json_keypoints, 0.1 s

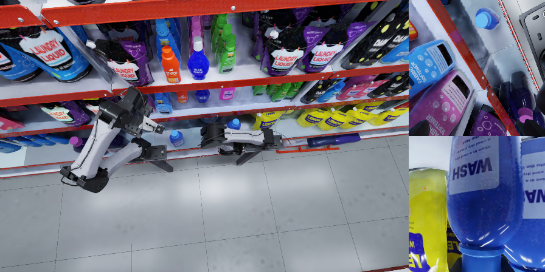R 125 -249 139, 73 -36 -58, 45 89 1, 33. L 106 260 520, 27 -7 -96, -83 49 -27, 92. Camera -215 23 1288, 28 -2 -96, -9 -100 0
{"right": {"points": [38.0, -205.5, 208.9, 113.4, -272.7, 138.9, 137.5, -225.2, 139.6]}, "left": {"points": [73.6, 268.5, 635.3, 59.5, 287.7, 505.0, 152.6, 233.2, 535.0]}}

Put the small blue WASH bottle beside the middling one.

{"right": {"points": [37.4, -206.3, 208.8, 120.3, -259.2, 139.4, 129.3, -241.4, 139.5]}, "left": {"points": [73.5, 268.5, 635.4, 59.5, 287.6, 505.1, 152.5, 233.0, 535.2]}}
